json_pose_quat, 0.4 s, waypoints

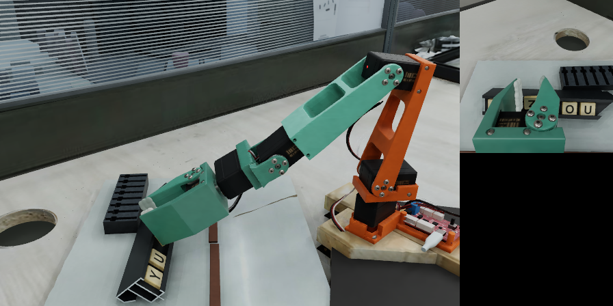R 207 65 63, 82 26 -51, 29 -96 -3, 17. Camera 53 400 298, 21 -88 -42, -97 -23 -1
{"arm": {"position": [0.207, 0.065, 0.063], "rotation": [0.083, -0.861, -0.121, -0.486], "gripper": 0.017}}

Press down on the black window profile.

{"arm": {"position": [0.202, 0.063, 0.067], "rotation": [0.086, -0.854, -0.120, -0.500], "gripper": 0.031}}
